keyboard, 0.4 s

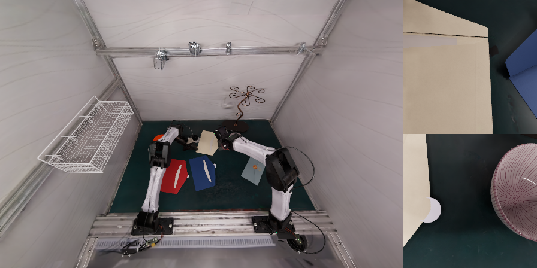R 167 710 502, 19 79 59, 97 -23 0, 60. L -41 786 513, 80 57 -20, -21 -5 -98, 0. Camera 801, 0 77 64, 100 0 0

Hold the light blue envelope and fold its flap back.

R> d30 r5 s31 k2 e2 j2 L> d51 r24 s30 e4 l1
